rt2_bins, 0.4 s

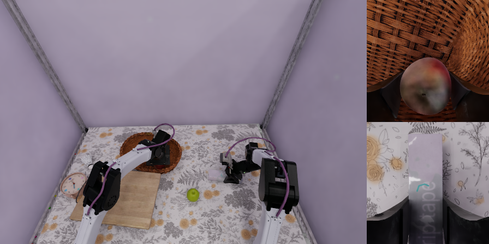R 387 -271 20, 12 75 -65, 98 -18 -2, 42. L 472 69 28, 47 3 -88, 1 -100 -3, 65. Camera -75 -62 885, 71 0 -71, -2 -100 -1

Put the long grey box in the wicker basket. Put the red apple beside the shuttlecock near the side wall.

0 127 135 171 128 129 128 255 128 128 168 129 129 128 184
